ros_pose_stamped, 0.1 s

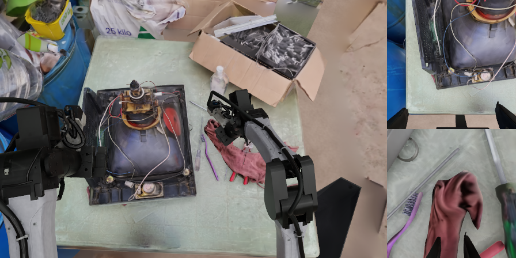R 493 -71 32, 26 31 -91, 69 -73 -5, 22. L 273 277 310, 44 1 -90, 1 -100 0, 92. Camera 33 20 931, 47 1 -88, 4 -100 1
right_pose: {position: {x: 0.4931, y: -0.0710, z: 0.0325}, orientation: {x: -0.910, y: -0.357, z: -0.184, w: 0.098}}
right_gripper: {position: 0.0219}
left_pose: {position: {x: 0.2727, y: 0.2771, z: 0.3095}, orientation: {x: -0.974, y: -0.007, z: -0.226, w: 0.003}}
left_gripper: {position: 0.0918}

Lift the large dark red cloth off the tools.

right_pose: {position: {x: 0.4956, y: -0.0831, z: 0.1125}, orientation: {x: -0.902, y: -0.358, z: -0.220, w: 0.099}}
right_gripper: {position: 0.0000}
left_pose: {position: {x: 0.2727, y: 0.2771, z: 0.3096}, orientation: {x: -0.974, y: -0.007, z: -0.226, w: 0.003}}
